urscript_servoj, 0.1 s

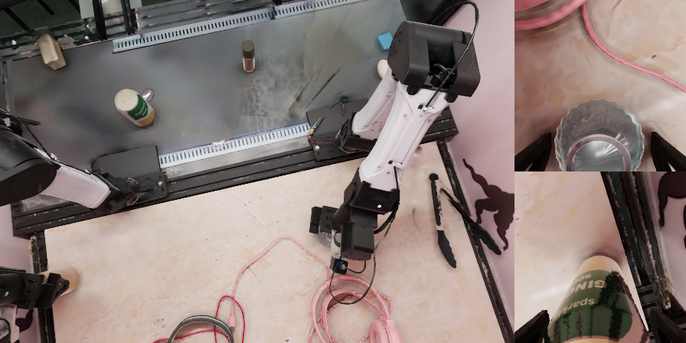R joints -51 84 56 -55 -5 -30, 182 -503 88, 15 -4 -99, -34 -94 -1, 93. L joints -25 77 30 -23 1 -1, 231 193 14, 32 -15 -94, -43 -90 0, 93. Camera 147 13 761, -16 4 -99, 23 97 0
servoj([-0.8831, 1.4655, 0.9849, -0.9633, -0.0912, -0.5237]) # right
rq_move(0) # right
servoj([-0.4355, 1.3436, 0.5254, -0.3962, 0.0133, -0.0116]) # left
rq_move(0) # left

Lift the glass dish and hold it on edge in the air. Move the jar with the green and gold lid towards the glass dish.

servoj([-0.8816, 1.4673, 0.9848, -0.9511, -0.0939, -0.5217]) # right
servoj([-0.4264, 1.3592, 0.5111, -0.3857, 0.0208, -0.0030]) # left
